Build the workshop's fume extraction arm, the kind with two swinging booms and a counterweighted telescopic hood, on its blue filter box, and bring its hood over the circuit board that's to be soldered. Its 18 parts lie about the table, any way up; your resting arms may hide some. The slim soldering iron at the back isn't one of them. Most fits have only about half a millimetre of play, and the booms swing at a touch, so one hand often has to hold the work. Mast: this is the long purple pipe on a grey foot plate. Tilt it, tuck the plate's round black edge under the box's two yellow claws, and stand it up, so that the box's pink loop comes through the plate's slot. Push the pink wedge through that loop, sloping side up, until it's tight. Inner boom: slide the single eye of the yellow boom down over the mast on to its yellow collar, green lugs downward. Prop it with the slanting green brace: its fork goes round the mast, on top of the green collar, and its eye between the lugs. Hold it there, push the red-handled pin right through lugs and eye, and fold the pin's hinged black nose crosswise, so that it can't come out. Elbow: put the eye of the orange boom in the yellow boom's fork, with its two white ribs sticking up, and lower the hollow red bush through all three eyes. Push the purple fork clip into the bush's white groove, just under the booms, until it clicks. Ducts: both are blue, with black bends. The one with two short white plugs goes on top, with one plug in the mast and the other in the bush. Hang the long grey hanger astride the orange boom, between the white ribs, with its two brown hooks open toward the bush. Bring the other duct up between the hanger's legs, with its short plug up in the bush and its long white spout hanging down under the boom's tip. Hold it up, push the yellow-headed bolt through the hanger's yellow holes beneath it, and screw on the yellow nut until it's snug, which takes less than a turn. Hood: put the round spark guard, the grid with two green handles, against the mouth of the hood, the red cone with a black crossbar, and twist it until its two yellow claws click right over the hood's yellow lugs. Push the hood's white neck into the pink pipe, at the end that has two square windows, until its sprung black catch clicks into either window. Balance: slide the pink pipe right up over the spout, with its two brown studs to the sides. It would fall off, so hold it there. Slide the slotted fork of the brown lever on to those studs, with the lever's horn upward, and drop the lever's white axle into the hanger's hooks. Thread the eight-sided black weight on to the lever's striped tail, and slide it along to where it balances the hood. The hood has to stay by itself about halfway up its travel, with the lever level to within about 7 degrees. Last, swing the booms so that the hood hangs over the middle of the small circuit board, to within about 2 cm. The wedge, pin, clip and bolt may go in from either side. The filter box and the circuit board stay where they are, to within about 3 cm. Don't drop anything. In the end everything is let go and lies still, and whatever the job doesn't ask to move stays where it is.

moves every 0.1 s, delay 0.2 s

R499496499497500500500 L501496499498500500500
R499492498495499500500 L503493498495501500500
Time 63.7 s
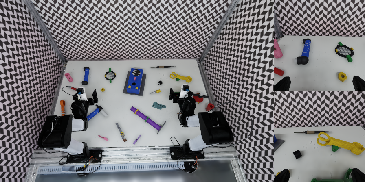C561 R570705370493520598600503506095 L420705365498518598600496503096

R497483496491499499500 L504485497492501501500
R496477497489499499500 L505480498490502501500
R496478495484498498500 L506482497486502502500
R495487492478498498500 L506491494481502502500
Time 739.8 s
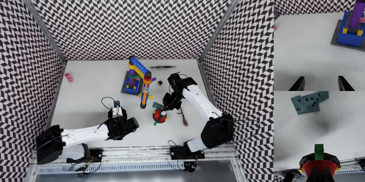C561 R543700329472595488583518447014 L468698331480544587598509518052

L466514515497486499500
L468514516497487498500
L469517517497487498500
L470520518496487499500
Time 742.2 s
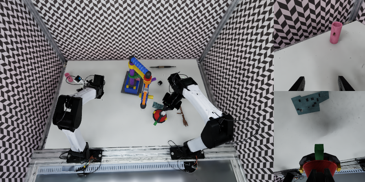C561 R543700329472595488583518447014 L402711374419543539544501590052

L489523524496496494500
L491526523495496494500
L492528525494496494500
L488530532495494493500
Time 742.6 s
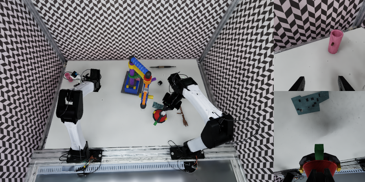C561 R543700329472595488583518447014 L395713382416543533536499593052

L491529522495496494500
L493529516494495493500
L497529514493496493500
L498528517494496493500
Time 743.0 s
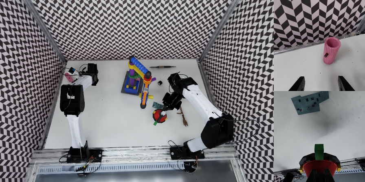C561 R543700329472595488583518447014 L387716392414544525527497596052

L499529512494496494500
L502529505493498494500
L504528503493498494500
L505526502493498494500
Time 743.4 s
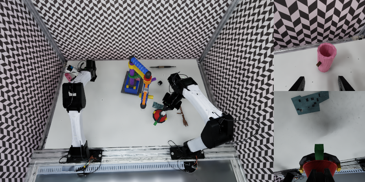C561 R543700329472595488583518447014 L382719398413545519519495598052

L505525504494498495500
L505525502494498495500
L505526501493498495500
L505525501493498495500
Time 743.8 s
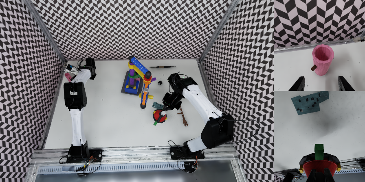C561 R543700329472595488583518447014 L380720401412546516515495599052

L505524499493499495500
L507523496493500496500
L509522495493501496500
L510521496493501496500
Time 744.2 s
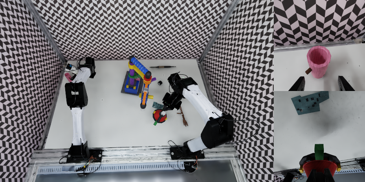C561 R543700329472595488583518447014 L379722402412547512511495599052

L510520497494502496500
L510520497494502496500
L510519497495502496500
L508516498496502496500
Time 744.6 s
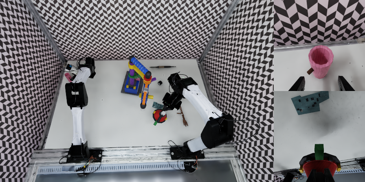C561 R543700329472595488583518447014 L379723402412547511510496599052

L506510499497501497500
L505503501
L504500502
L502497502
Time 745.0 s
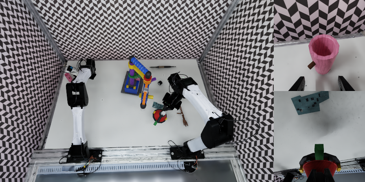C561 R543700329472595488583518447014 L380727401414550509511500599052

L501497502
L499497502
L499497501
L499498501
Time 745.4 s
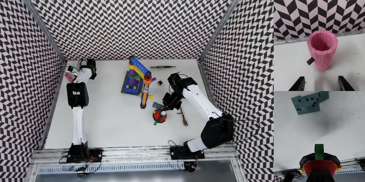C561 R543700329472595488583518447014 L381728401415551509511501599052

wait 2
L494503501
L488506502
L484510503500500501500
L482512503
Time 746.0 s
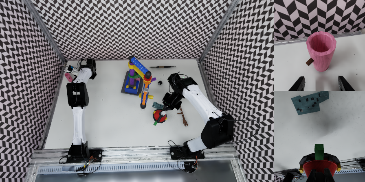C561 R543700329472595488583518447014 L381727401415551510511500599052

L482513500
L484515499
L487515499
L489514499
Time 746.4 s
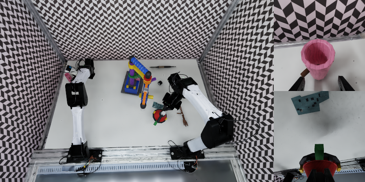C561 R543700329472595488583518447014 L377728403414550511511498599052

L489514499
L488513498
L488514498
L489513497
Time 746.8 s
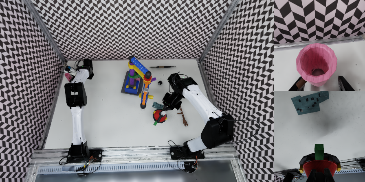C561 R543700329472595488583518447014 L374729403414550511511498599052

L492513497
L494512497
L496511497
L496510497
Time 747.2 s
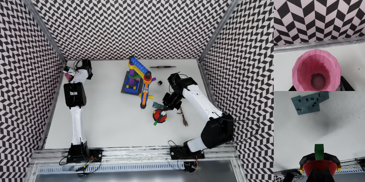C561 R543700329472595488583518447014 L372730403414550511511498599052

L496509497
L496509497
L496509496
L497506497
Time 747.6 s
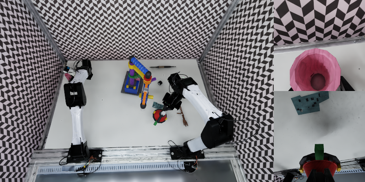C561 R543700329472595488583518447014 L372731403414550511512498599052

L499503499
hold
hold
hold
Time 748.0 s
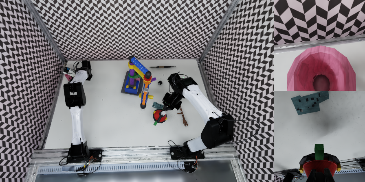C561 R543700329472595488583518447014 L371733402414550510512500599052

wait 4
L501499501501501500460
L501499501501501500460
L501499500501500500467
L500499499500500500467
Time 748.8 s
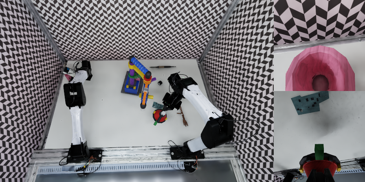C561 R543700329472595488583518447014 L371733403414550510512500599034

L500499499500500500467
hold
hold
hold
hold
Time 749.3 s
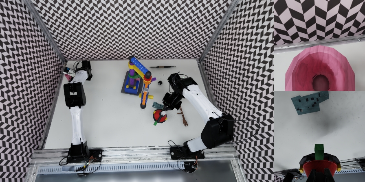C561 R543700329472595488583518447014 L371733403414550510512500599034

hold
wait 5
R501501503501500500490 L501492499
R502501506502501500490 L501485499
R502502510503501501490 L512479495498505499490
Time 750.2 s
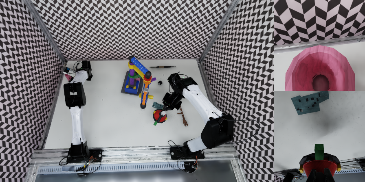C561 R543700329472595488583518447014 L371733403414549511512500599034

R501503514504501501490 L522473492498509499490
R501504516505501501490 L530471486497512500490
R500505517505500501490 L537471490500514501490
R500505517505500501490 L539472492502514502490
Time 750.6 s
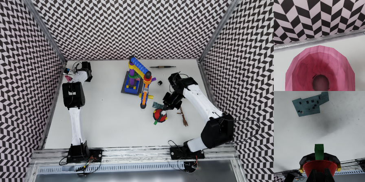C561 R543700330472595490582519447014 L375732397416554510517507598034

R500505514504500500490 L527475499505510502490
R500506514504500500490 L523477497505509502490
R500506514503499500490 L524478493505509502490
R500507515503500500490 L528479485504510502490
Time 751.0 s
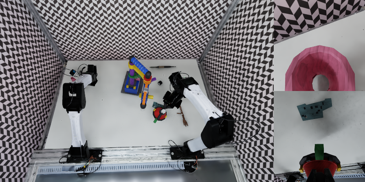C561 R543700333471596493582521447014 L388729391420557519531513594034

R501507514 L524477493505508502490
R501507515503500500490 L526477494506508502490
R501507515504499500490 L526479491506508501490
R500507516504499500490 L528482482504509501490
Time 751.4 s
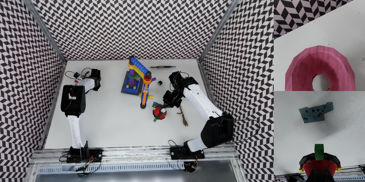C561 R544700335471596495582522447014 L396728383423559524541516590034

R500507514503499500490 L524482490505507501490
R500507515503499500490 L524482491505507501490
R501507516503500501490 L524484488505507501490
R501507517504500501490 L527486479503508501490
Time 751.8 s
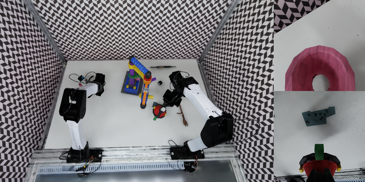C561 R544701337471596498582523447014 L405727375426561530550518585034

R501506515504499500490 L523485486504507501490
R500507515504499500490 L522484487505507501490
R500507515503499500490 L522486483504507501490
R501508516503499500490 L525487477503507501490
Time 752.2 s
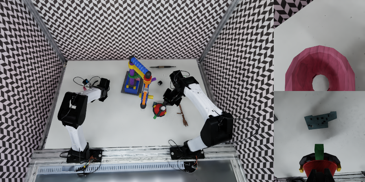C561 R544701339470596500581525447014 L414726367430562535558520579034

R501507515 L522487484504506501490
R501507516504500500490 L521487483504505501490
R500506517504500500490 L520488478503505501490
R501506517505500500490 L523488472502507501490
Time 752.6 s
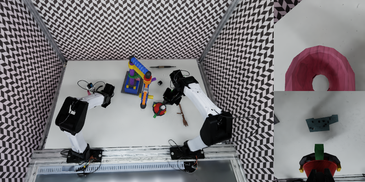C561 R544702341470595502581526447014 L422725359434564541566522572034

R501507515504500500490 L520487479503506501490
R501507516504500500490 L519486480503505501490
R501507516503500500490 L519486478503506501490
R502508517503500500490 L522486471503507502490
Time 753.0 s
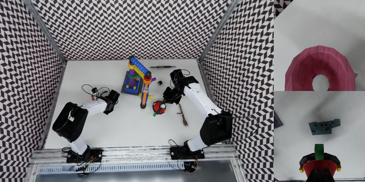C561 R544702343470595505581528448014 L430724350439565545573524565034

R501508516503499500490 L518487477503506502490
R501506516504499500490 L517484478503506502490
R501505517505499500490 L518482478504507503490
R502505518505500500490 L522479473504509503490
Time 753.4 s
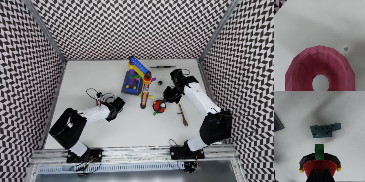C561 R545702345470595506580529448014 L438722341444566550579525556034

R502506517504500500490 L518481479504507503490
R501506517504500500490 L516479481505507503490
R501506518504499500490 L518476481506508503490
R501506519505499500490 L525471479507511503490
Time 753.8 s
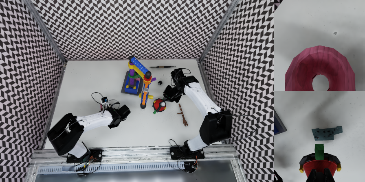C561 R545702347470595509580530448014 L446719332450566556585526546034

R501505518505499500490 L520473486508508502490
R502506519505500500490 L522470491509508501490
R503506522506500500490 L527467492510509500490
R504506524507500500490 L534463490511512499490
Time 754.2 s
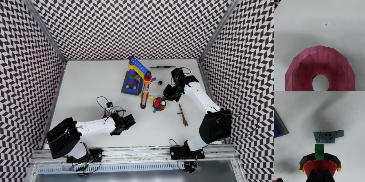C561 R545703349470595511580532449014 L453716324456565561590528534034

R503506522506500500490 L529467495511510499490
R505505529509501500490 L527468496510509498490
R507505537511501500490 L530467495510510498490
R510505544513502499490 L539465493511513497490
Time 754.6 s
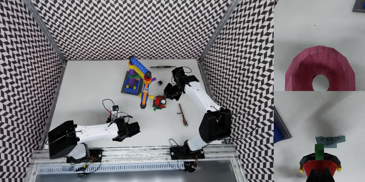C561 R546703353470594515579534449014 L463711319465564568593527523034

R508504540512501499490 L534468496511511497490
R510501544514502499490 L533472497510510497490
R513499548516502500490 L535474497509510497490
R517497555518503499490 L544473494509513496490
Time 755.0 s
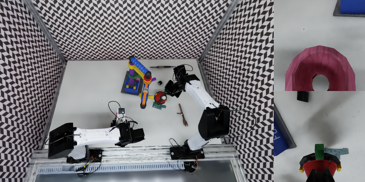C561 R549704361470593523577538449014 L473705315476564573597523512034

R514498548516502499490 L538476497509511497490
R515495548516502499490 L539478498509511497490
R517492549517502499490 L543479498508512496490
R521489554518502499490 L552478496508514495490
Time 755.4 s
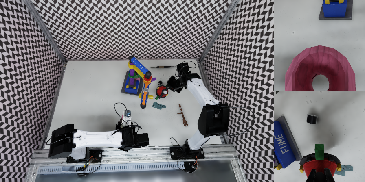C561 R553703370471590534575543450014 L482701312486563576598519502034

R518491546516501499490 L546479498508511495490
R511491537512497499490 L547480499508511495490
R506491529508493498490 L549481500508511495490
R503489527506489498490 L555480499508513494490
